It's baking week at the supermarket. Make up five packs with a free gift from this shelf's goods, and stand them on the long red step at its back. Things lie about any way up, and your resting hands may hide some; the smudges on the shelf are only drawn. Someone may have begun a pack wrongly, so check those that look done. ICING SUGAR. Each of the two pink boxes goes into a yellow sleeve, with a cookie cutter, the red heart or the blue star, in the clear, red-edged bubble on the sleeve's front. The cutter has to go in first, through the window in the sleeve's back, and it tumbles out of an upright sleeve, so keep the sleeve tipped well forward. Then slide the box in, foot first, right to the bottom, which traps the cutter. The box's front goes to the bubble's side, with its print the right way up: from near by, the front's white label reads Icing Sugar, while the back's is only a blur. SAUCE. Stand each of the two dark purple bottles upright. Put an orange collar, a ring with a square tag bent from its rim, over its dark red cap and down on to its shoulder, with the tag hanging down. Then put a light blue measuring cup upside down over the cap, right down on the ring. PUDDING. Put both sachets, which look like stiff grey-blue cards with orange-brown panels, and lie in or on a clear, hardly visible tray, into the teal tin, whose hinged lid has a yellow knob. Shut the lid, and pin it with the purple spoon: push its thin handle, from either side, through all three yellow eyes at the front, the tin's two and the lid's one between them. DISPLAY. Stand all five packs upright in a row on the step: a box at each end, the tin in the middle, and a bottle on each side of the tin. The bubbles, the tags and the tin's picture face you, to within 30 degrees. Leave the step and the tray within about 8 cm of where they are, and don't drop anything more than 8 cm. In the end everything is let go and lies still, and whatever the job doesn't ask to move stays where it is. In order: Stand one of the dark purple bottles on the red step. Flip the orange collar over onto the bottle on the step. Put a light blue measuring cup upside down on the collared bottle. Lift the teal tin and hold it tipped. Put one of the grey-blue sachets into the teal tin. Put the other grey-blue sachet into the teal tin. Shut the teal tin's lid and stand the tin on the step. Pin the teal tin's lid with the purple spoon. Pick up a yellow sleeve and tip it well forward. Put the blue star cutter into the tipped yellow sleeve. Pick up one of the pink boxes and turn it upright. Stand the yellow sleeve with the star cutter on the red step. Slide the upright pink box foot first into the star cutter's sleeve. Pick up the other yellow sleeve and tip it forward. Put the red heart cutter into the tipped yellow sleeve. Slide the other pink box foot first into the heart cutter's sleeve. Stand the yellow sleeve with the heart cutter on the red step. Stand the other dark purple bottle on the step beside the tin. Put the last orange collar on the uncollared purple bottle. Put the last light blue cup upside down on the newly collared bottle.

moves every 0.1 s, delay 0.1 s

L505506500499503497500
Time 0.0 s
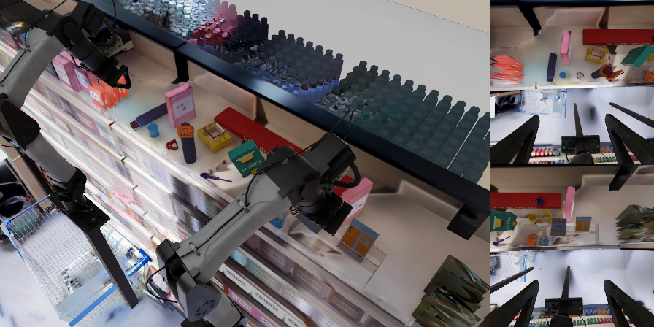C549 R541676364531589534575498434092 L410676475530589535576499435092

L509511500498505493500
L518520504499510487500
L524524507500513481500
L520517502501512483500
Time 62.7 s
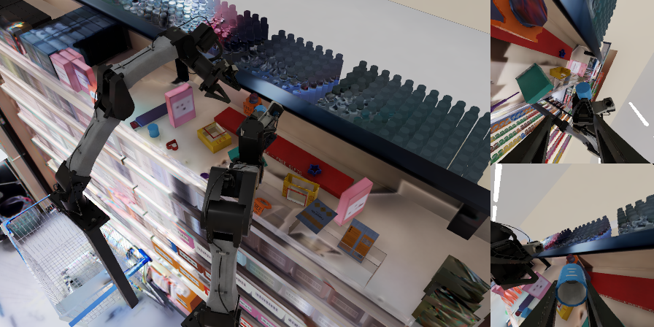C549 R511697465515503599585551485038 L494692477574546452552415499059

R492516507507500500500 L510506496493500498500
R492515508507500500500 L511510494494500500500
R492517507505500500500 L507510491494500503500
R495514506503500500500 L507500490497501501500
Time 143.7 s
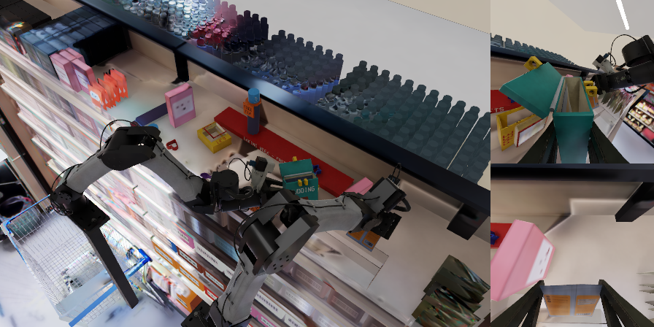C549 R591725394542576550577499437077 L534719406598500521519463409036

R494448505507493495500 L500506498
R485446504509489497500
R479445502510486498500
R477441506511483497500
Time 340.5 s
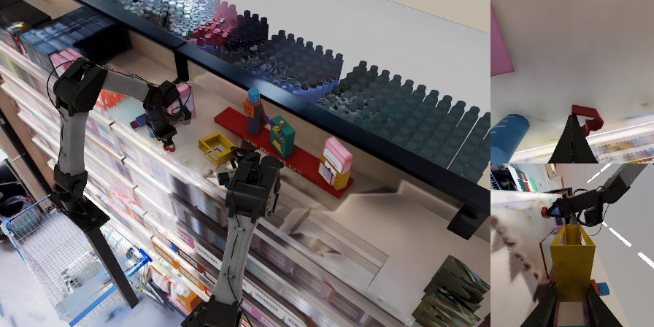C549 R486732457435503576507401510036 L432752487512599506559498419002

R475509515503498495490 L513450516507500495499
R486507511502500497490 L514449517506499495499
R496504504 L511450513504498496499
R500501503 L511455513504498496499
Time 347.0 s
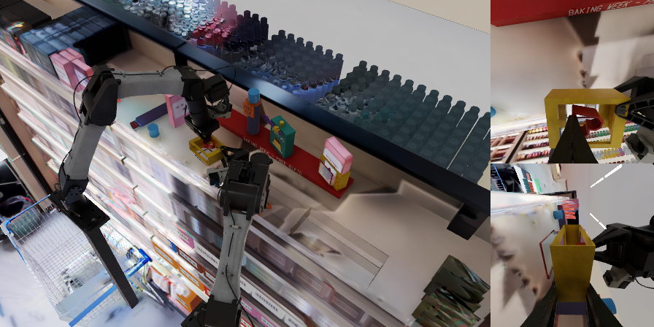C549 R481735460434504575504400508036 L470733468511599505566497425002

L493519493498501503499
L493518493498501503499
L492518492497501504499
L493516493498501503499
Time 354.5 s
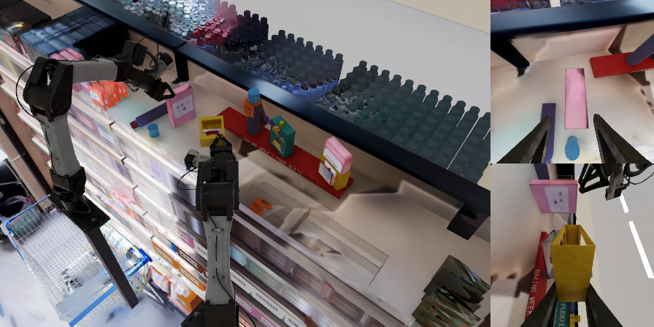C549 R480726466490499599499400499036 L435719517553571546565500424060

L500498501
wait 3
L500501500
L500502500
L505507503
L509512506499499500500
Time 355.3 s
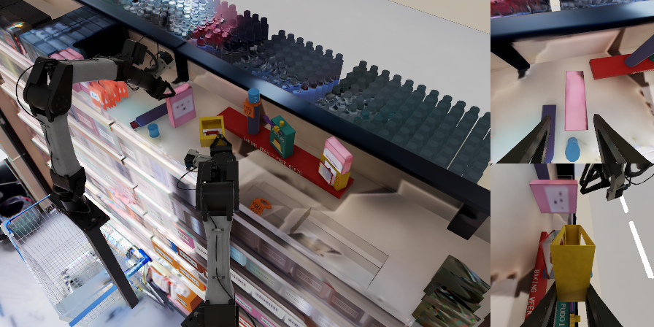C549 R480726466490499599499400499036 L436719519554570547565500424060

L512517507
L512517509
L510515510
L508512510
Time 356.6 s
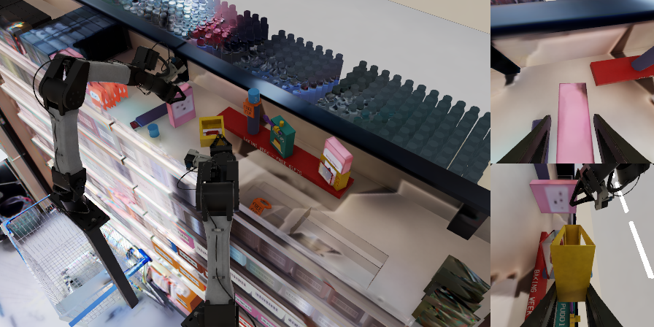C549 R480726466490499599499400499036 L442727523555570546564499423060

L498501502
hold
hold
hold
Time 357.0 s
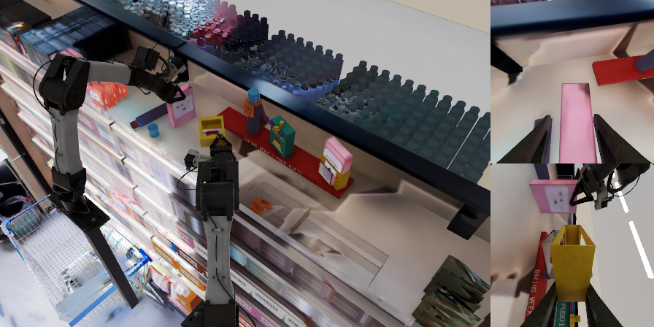C549 R480726466490499599499400499036 L442727524554570547565501424060

L500501500500500500460
L501500499500500500460
L501501499499500500461
L500500499499500500477
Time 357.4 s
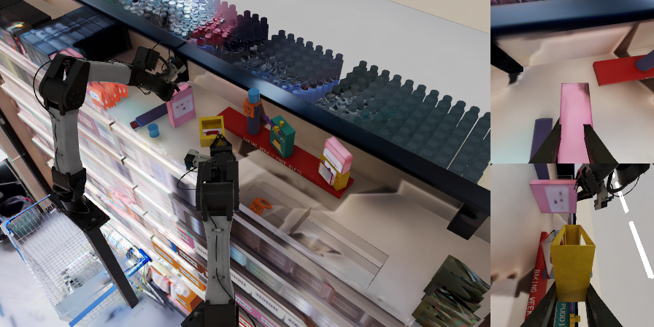C549 R480726466490499599499400499036 L442727524553570547565501424021

L500500499500500499480
L500500499500500499480
L500501499499500500480
L500495499
L500489499
L500488499
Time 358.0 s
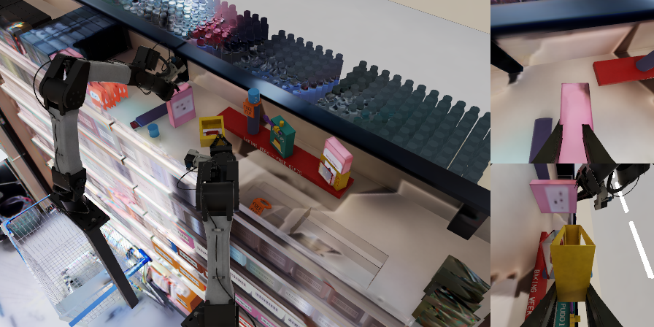C549 R480726466490499599499400499036 L442727523553571546566500425021

L500489500
L501489501
L501490501
L501489501
L501489501
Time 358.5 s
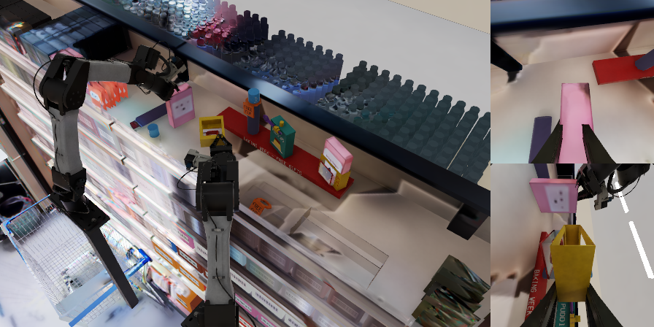C549 R480726466490499599499400499036 L442727523553572546566500425021

L501490501
L501490501
L501491501
L501491501
L500492500
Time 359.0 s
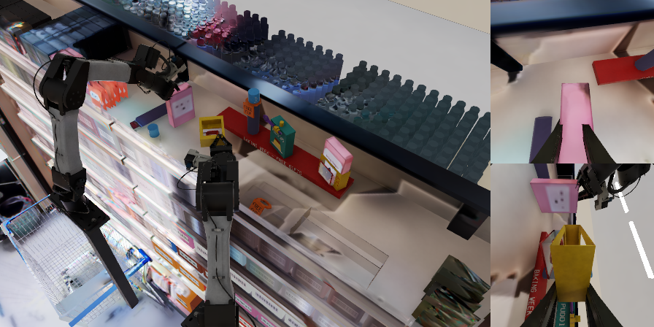C549 R480726466490499599499400499036 L442726524553571546566500425021

L500494500
L500494500
L500496499
L500498499
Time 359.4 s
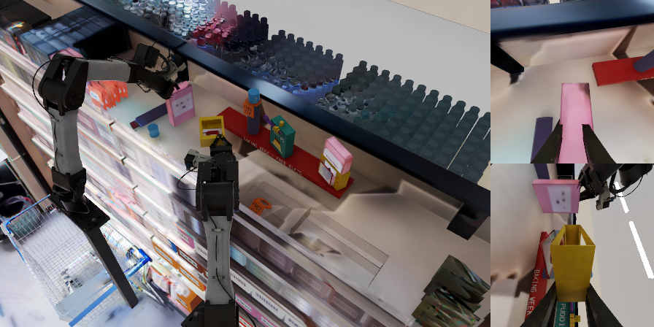C549 R480726466490499599499400499036 L442725524553571547566500425021

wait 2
L500502499
L500502499
L500502499
L500502499
L500502499
L500502499
hold
R501488504501508500490 L500488501501500499490
R503475507502515501490 L501473502
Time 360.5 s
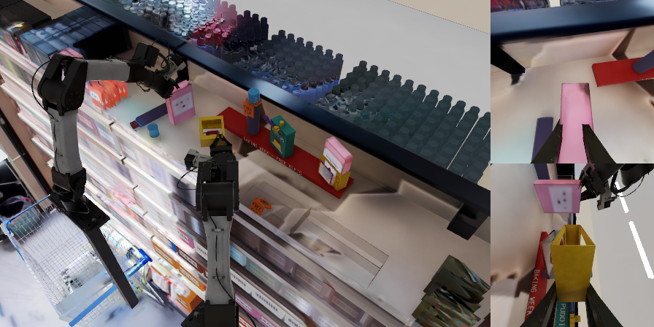C549 R480727466491501600499400501036 L442724523553571547566500425021

R501456511504523501490 L501456503
R501433515507528501490 L503441506504500497490
R502417517510530501490 L501444505502499493490
R507428511511523502490 L501463503501499494490
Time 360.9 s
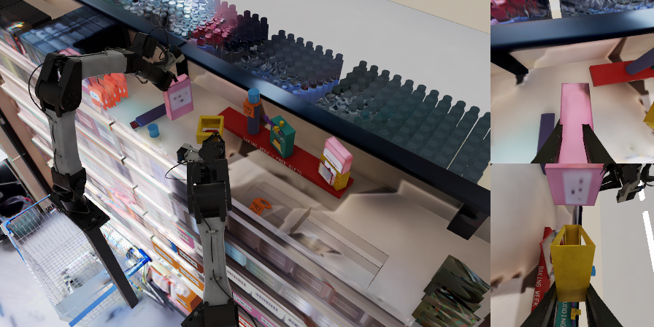C549 R476721471510506599498400506036 L442711523554571546566499425021

R509435508510523502490 L499476500496499493490
R508454506505519501490 L496490497490498489490
R504460506504516501490 L493493496486497484490
R500465502505509501490 L490494496484495480490
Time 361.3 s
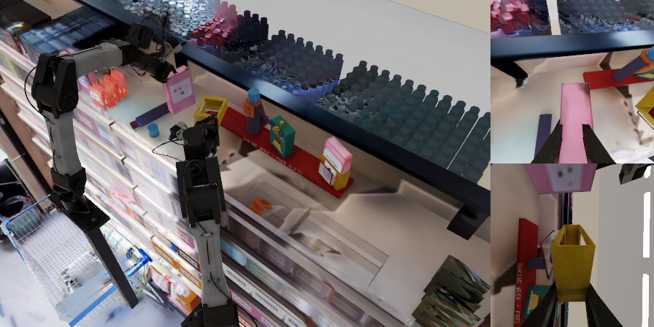C549 R476710475527503596499400503036 L442707522559569542566488426021

R502472500505505501490 L491495493482495478490
R503477499504503501490 L492499489481496477490
R503477500505503501490 L493503487479497477490
R503476500505502501490 L493505486478497478490
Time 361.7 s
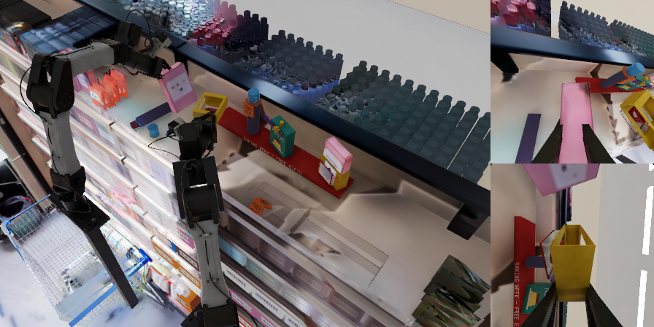C549 R476709475530503595498400504036 L439704521571561536565463434021

R502475500505502501490 L493504486478497478490
R502475500505502501490 L492502486479497478490
R502477500505502501490 L492502486478497477490
R501480500504501501490 L491502485477497477490
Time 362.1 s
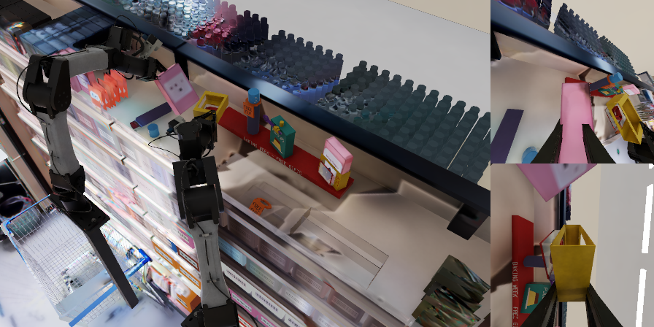C549 R476705475531501595499400501036 L436704519582548530556436447021

R500487499 L491504484476497478490
R499495500 L491504484475497478490
L491504485475497478490
R499504500 L490505485473497478490
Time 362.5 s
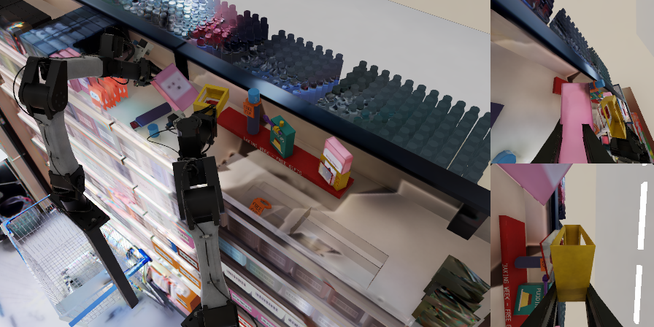C549 R477702475532499595500400499036 L434703517589536527544420460021

R499504500 L489506484472497478490
R499504500 L489508484471497479490
R499504500 L489509485470496479490
R499504500 L489509487469496479490
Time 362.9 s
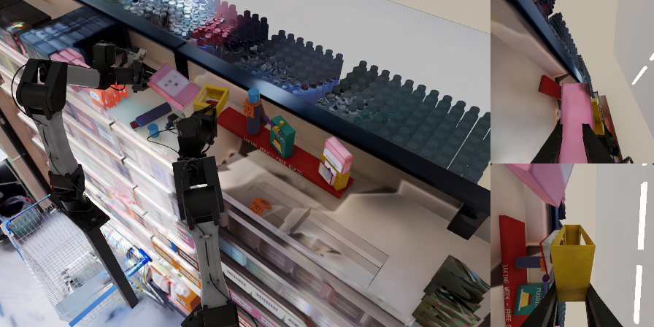C549 R477702475532499595500400499036 L431702514595517527523406477021

R500504500 L488511488468496479490
R500504500 L490513489471497481490
R500504500 L493518489472497483490
R500504500 L500524488476498489490
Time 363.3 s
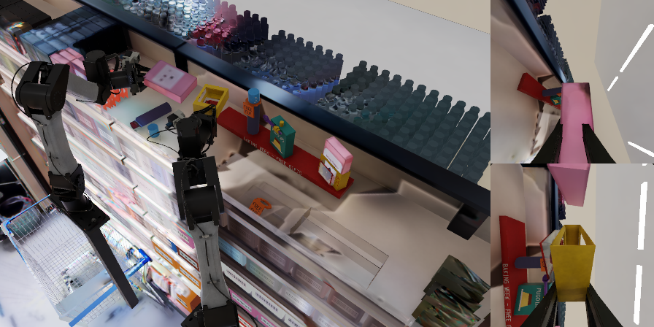C549 R477702475532499595500400499036 L430697510596499528503401487021

R500503500 L505527489479498495490
R500503500 L506524491486497498490
R500503500 L508518492493497500490
R500503500 L504514496495496500490
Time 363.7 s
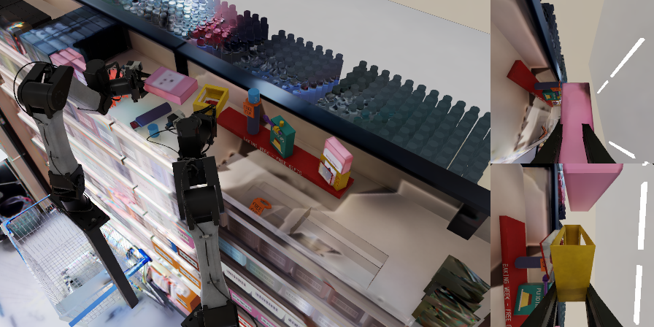C549 R476702475532499595500400499036 L432700506597500526500400498021

R500503500 L502511498497496500490
R500503500 L501509498498496500490
R500503500 L503508496498497500490
R500503500 L503508495498497501490
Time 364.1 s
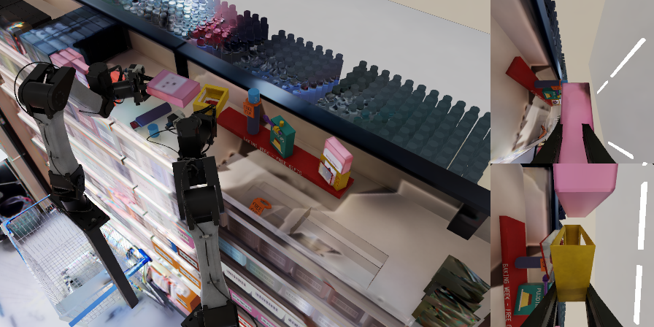C549 R476702475532499595500400499036 L434701504597499526500400498021

R500503500 L503507495498497501490
R500503500 L501507497498497501490
R500503500 L499509500498496501490
R500503500 L498511502497496501490
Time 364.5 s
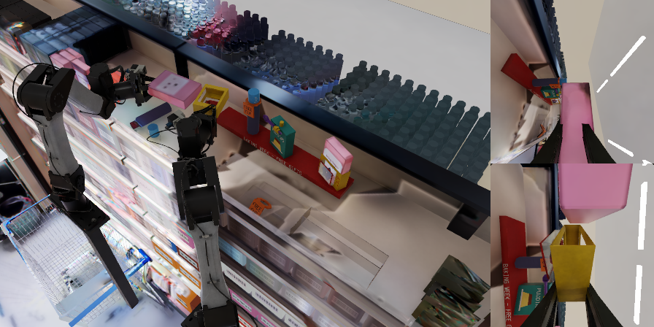C549 R476702475532499595500400499036 L435700503597499525500400497021

R500503500 L498511502497496501490
R500503500 L498511502497496501490
R500503500 L498511502497496501490
R500503500 L498509502498497501490
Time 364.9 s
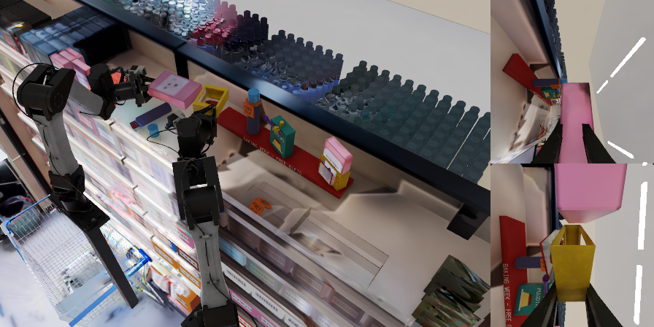C549 R476702475532499595500400499036 L435701503596500527500400499021

R500503500 L499506502
R500503500 L499504501
R500502500 L500503500
R500502500 L500503500
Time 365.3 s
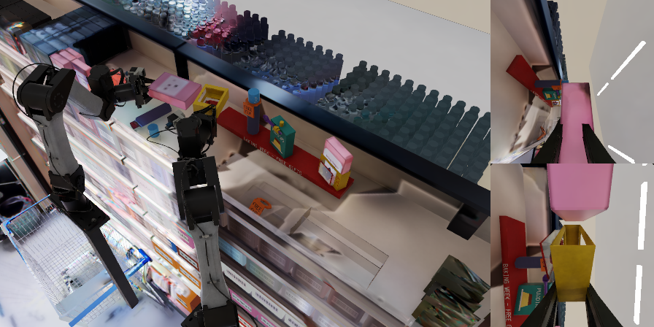C549 R476702475532499595500400499036 L434702503596500529501400500021

R500502500 L500502500
R500502500
R500502500
R500502500
R500502500
R500502500
R500502500
R500502500
hold
R500502500 L500500500
L503500500
L506500499
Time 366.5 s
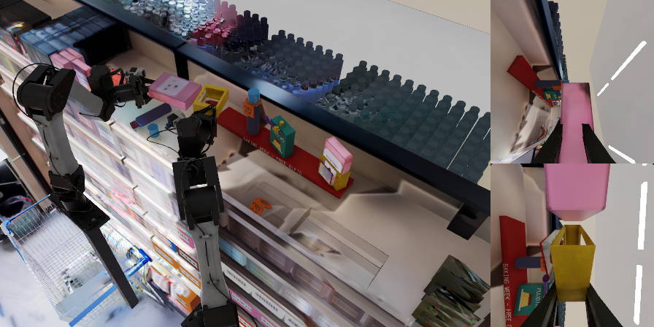C549 R476702475532499595500400499036 L435702503596501529501400500021

L509499498
L510499498
L509500499
L508499500
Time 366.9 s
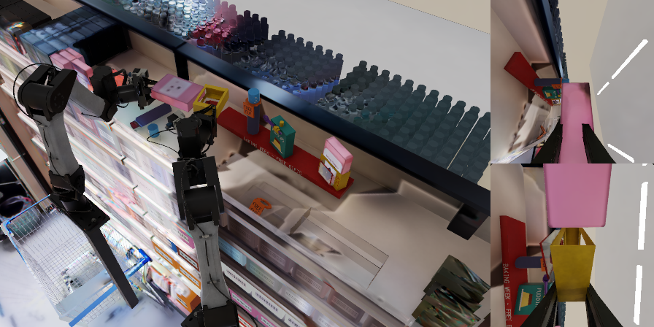C549 R477702475532499595500400499036 L437702501596501527501400500021

L506499501
L504499503
L503499505
L503499507
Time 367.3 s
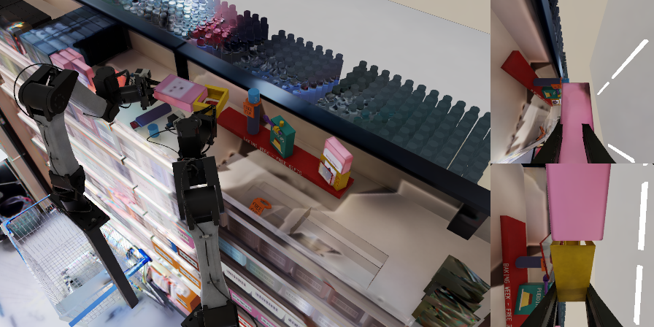C549 R477703475532499595500400499036 L439703501596501528501400500021

L503499509
L504498511
R500498500 L504496511
R500496500 L504493511
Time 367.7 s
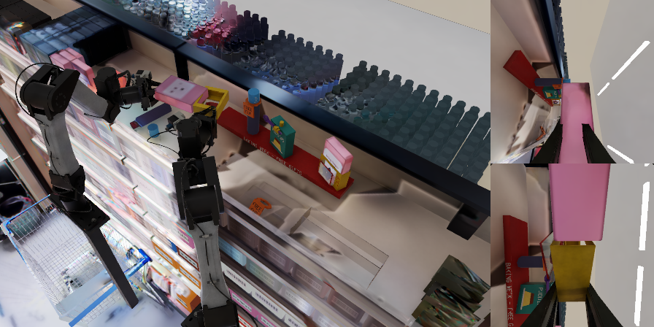C549 R477704475532500595499400500036 L440704502596502528501400502021

R500496500 L505493509
R500496500 L507493507503499499490
R500496500 L508493505503499499490
R500496500 L510493504
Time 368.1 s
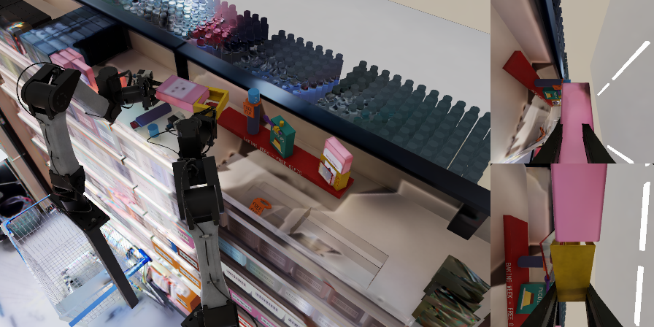C549 R477704475532500595499400500036 L441704502596502528502400502021

R500496500 L508492504502499499490
R500496500 L508492503
R500496500 L508492502
R500496500 L506492502
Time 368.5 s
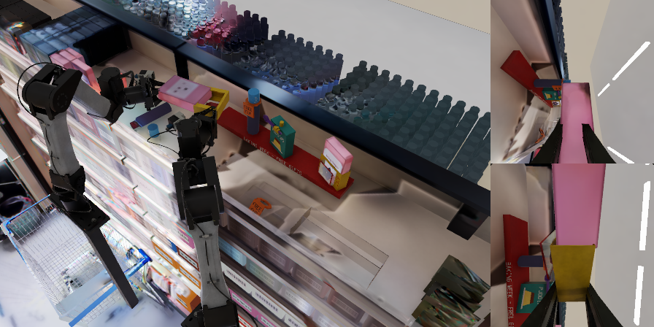C549 R477704475532500595499400500036 L442704502596502529502400502021

R500496500 L505492503
R500496500 L503492503
R500496500 L503492503
R500496500 L503492503
R500496500 L503492503
R500497500 L503493503
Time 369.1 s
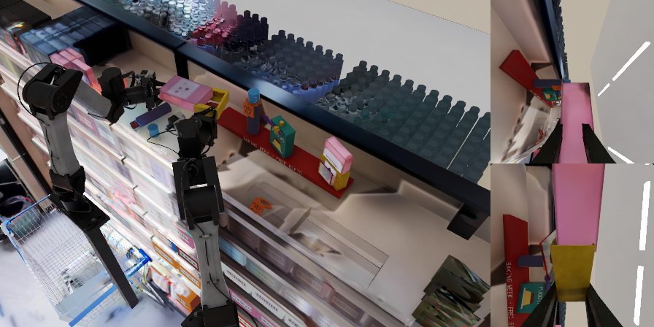C549 R477704475532500595499400500036 L443704502596502528501400501021

R500497500 L502494503
R500498500 L500495503
L500497503
L500497503
